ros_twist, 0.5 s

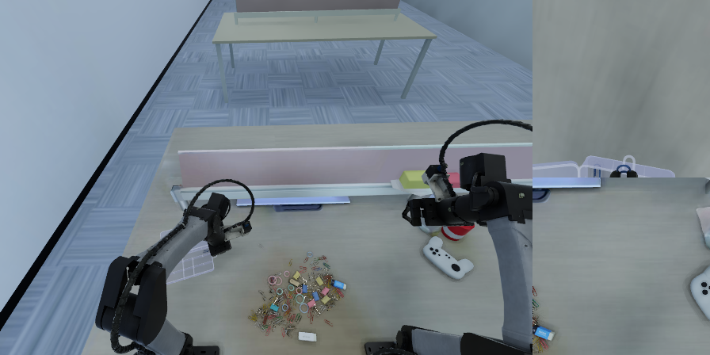R 272 -352 308, 48 0 -88, 0 -100 0, 93. L 315 221 79, 19 -5 -98, -92 -36 -16, 5. Camera -70 63 839, 68 0 -73, -2 -100 -2

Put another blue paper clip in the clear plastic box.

right_twist: {linear: {x: 0.000, y: 0.000, z: 0.000}, angular: {x: 0.00, y: 0.00, z: 0.00}}
right_gripper: {position: 0.093}
left_twist: {linear: {x: 0.009, y: 0.164, z: -0.085}, angular: {x: 0.11, y: 0.29, z: 0.01}}
left_gripper: {position: 0.000}
